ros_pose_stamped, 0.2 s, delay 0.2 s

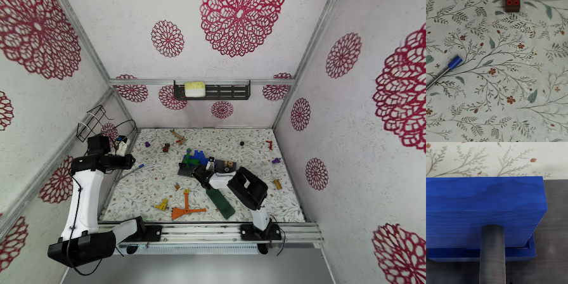R 346 -52 37, 75 -14 -64, -19 -98 -2, 16. L 275 344 271, 57 -4 -82, -7 -100 0, 24. Camera -118 -61 887, 64 -1 -77, -1 -100 0
right_pose: {position: {x: 0.3456, y: -0.0524, z: 0.0371}, orientation: {x: 0.902, y: -0.091, z: 0.421, w: 0.032}}
right_gripper: {position: 0.0158}
left_pose: {position: {x: 0.2749, y: 0.3437, z: 0.2711}, orientation: {x: 0.953, y: -0.034, z: 0.299, w: 0.011}}
left_gripper: {position: 0.0245}

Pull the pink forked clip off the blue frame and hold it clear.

right_pose: {position: {x: 0.3459, y: -0.0493, z: 0.0391}, orientation: {x: 0.900, y: -0.112, z: 0.420, w: -0.024}}
right_gripper: {position: 0.0000}
left_pose: {position: {x: 0.2749, y: 0.3437, z: 0.2712}, orientation: {x: 0.953, y: -0.034, z: 0.300, w: 0.011}}
left_gripper: {position: 0.0235}
